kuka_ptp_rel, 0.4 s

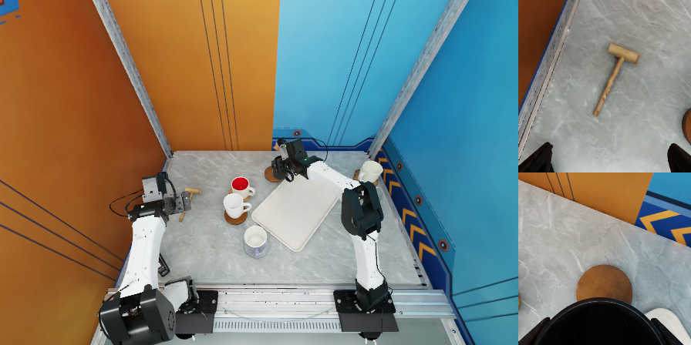R joints 26 126 104 -21 0 0, 540 -41 147, 67 32 -67, 44 -90 1, 78. L joints 15 63 55 -43 0 0, 294 380 198, 60 16 -78, 25 -97 0, 92. Camera -129 57 883, 64 0 -77, 0 -100 0

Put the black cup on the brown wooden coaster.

R: PTP_REL {A1 -0.06, A2 11.52, A3 18.22, A4 -6.94, A5 -0.01, A6 -0.08}
R: GRIP(37.2)
L: GRIP(92.5)
